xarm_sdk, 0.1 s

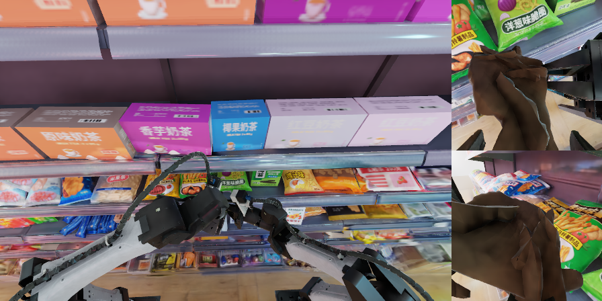R 275 -26 116, 44 90 -6, 90 -44 -1, 15. L 220 11 176, 54 -25 -80, -43 -91 -1, 75. Camera -42 -26 731, 69 -3 -73, -4 -100 0
right.set_servo_cartesian([275.4, -25.8, 116.1, -171.8, -86.4, 55.6])
right.set_gripper_position(134)
left.set_servo_cartesian([220.5, 11.5, 175.7, -179.2, -36.7, -25.6])
left.set_gripper_position(680)

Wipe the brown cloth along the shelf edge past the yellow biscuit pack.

right.set_servo_cartesian([272.4, -24.4, 116.8, -167.9, -86.7, 52.8])
right.set_gripper_position(79)
left.set_servo_cartesian([221.6, 9.6, 177.5, -179.8, -37.1, -25.3])
left.set_gripper_position(683)
